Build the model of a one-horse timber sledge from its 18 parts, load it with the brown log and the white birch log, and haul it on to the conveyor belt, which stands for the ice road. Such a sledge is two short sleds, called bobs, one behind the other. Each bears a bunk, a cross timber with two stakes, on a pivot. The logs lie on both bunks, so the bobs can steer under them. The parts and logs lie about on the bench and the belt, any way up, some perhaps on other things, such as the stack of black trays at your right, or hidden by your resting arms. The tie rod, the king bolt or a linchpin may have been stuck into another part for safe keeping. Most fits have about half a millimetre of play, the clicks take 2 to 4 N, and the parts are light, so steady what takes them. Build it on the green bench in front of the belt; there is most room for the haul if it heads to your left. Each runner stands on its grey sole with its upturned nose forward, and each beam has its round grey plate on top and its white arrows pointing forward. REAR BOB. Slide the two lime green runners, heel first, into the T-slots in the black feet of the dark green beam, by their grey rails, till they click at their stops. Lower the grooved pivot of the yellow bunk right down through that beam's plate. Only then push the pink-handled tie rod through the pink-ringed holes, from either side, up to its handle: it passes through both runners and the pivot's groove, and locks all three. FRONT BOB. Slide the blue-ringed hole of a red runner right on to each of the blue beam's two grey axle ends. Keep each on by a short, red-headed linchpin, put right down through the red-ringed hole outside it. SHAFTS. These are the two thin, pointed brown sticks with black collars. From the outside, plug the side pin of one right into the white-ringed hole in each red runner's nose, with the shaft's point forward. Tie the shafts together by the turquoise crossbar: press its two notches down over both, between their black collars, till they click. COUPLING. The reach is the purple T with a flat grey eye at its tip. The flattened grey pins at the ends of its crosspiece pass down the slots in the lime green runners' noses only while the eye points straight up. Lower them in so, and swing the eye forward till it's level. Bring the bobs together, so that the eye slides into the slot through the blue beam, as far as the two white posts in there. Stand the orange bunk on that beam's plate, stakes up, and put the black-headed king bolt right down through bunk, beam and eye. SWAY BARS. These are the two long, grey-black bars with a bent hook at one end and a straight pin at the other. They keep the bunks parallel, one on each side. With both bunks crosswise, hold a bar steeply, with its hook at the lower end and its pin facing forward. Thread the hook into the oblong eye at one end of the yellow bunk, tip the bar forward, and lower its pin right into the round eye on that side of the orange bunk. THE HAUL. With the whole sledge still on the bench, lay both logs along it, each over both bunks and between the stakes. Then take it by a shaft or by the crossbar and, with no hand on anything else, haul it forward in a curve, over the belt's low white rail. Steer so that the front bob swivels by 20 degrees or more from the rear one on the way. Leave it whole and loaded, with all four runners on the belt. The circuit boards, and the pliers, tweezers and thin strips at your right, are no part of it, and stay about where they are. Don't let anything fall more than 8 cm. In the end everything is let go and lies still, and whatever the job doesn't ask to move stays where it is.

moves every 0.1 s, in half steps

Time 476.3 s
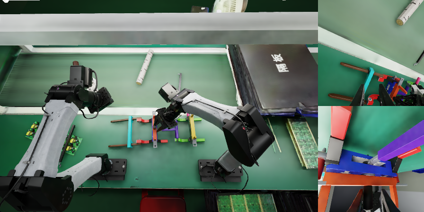C567 R492674291446576462558500418028 L443653319520593530583468545023

R515424523502502506500
R509430522504502506500
R504444508502500506500
R502458496
R502464494
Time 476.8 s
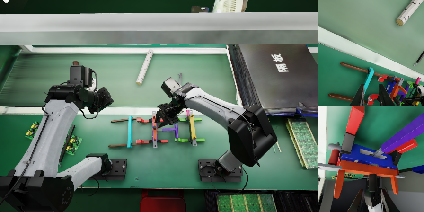C567 R493669294446576464557502418028 L443653319520593530583468545023

R500464498
R498464498
R498468500
R498476500
R498488498
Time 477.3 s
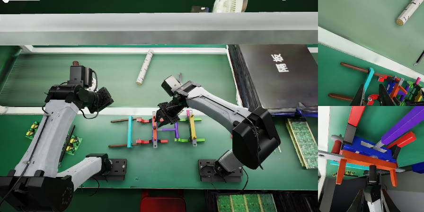C567 R493665294445575464557503418028 L443653319520593530583468545023

hold
hold
hold
hold
R504490502512498501500 L527508511502506502518
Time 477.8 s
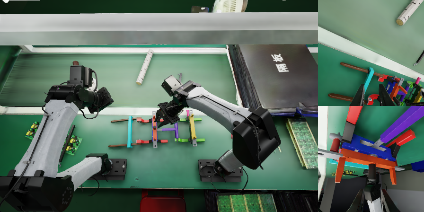C567 R493664293444575464557503418028 L443653319520593530584468545027

R508478500522496503500 L551518524504510506518
R512468499532492503500 L572526537506514508510
R512480497526492501500 L549524532506506506500
R516490497526492497500 L546524536506502508500
R518496495528490495500 L550524540508502510500
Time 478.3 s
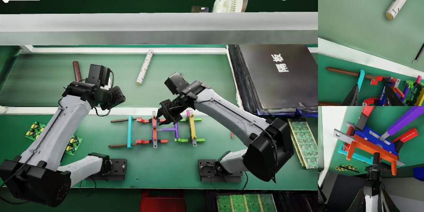C567 R495657294442577474559518421028 L455656323520593530588470536041

R522488493534490494500 L566528547511508512500
R522478493538488496500 L572528553512508509500
R520478495538488496500 L571520557516508509500
R520482497538488496500 L571514561518506509500
R522486497536488496500 L575510565518508509500
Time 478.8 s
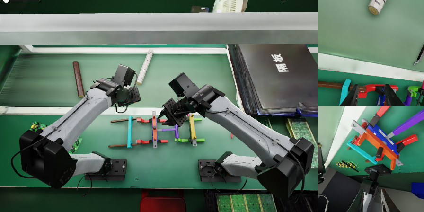C567 R498649293441580488563536431028 L470664329516594530594476526041

R522486499538490496500 L577510565518508509500
R520482501538490496500 L577512563518508509500
R518480501540488496500 L577514559518508509500
R516480503540488496500 L577514559516508509500
R516480503540488496500 L577514559516510509500
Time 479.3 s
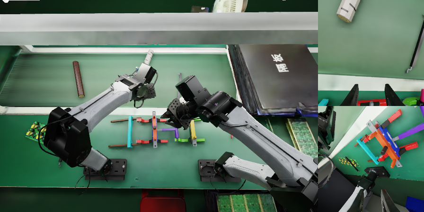C567 R501641292439579502565552445028 L485669338513593535597480516041

R516480505540490496500 L577516559516510509500
R516480505540490496500 L577518555516510509500
R516478507540490496500 L577518555514512509500
R514478507542490498500 L578518553514512509500
R512476509542490498500 L578518553515514511500
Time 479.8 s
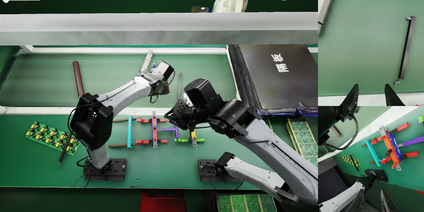C567 R505634291437576515567563462028 L501674347512591539598484507041

R510474510542490498500 L576520551515514513500
R509470514544490500500 L576524549515514513500
R509468514544490500500 L574526547513514513500
R507464516546490500500 L572528545513516515500
R505466516544490500500 L568526541511516516500
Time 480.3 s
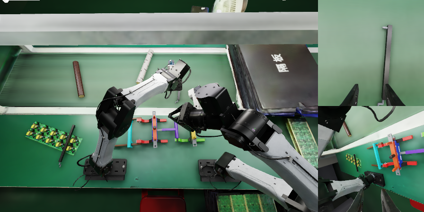C567 R508627290434570527568571482028 L518678356512589545599488497041

R503468516540492502500 L558526533509514518500
R501472518536494502500 L547526526507512516500
R499476516532494503500 L535524520505510516500
R495482518528496501500 L525522515505508514500
R493490518522496499500 L514518509503506514500
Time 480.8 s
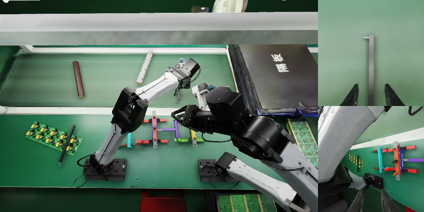C567 R510622290432565534568573496028 L528681362511587548599493490041

R495488516522498501500 L504516504503504512500
R497484516522498503500 L500514500500502510500
R499480514524500505500 L496514498500502508500
R497480516524500503500 L498512500500502508500
R497482518522500503500 L498512500502502508500
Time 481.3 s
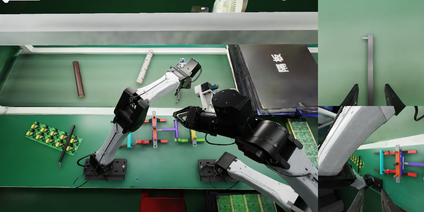C567 R511619289430561538567574503028 L528681362510587548599494489041

R497482518522500503500 L498512500502502506500
R495484516520500503500 L500512500
R495488518516502503500 L500510500
R493494518514502501500 L500510500
R491496520512502501500 L500506500
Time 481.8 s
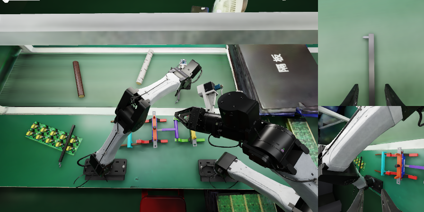C567 R512616289429557540565575509028 L528683362508587548599497488041

R491496520510502502500
R491498520510502502500
R491498518508502502500
R493498514506502502500
R496496508
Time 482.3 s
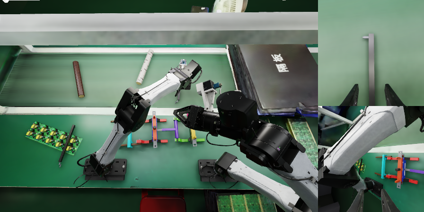C567 R511616291429555543565575511028 L528683362508587548599497488041

R498496504
L500496500
L500496500
L500496500
L502496500
L502510508500500500489
